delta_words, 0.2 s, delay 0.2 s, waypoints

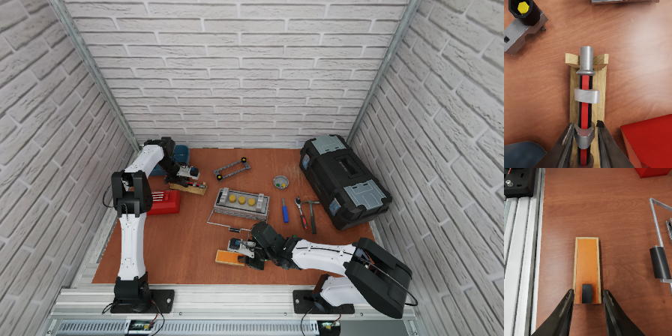R -33 830 265, -68 72 12, 14 -4 99, 37. L -303 842 603, 36 93 -2, -23 7 -97, 24. Camera 886, 0 77 64, 100 -1 0

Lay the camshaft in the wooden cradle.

R right 0 tipaway 0 close 1 L left 1 down 3 near 2 tipnear 1 tipleft 1 close 24
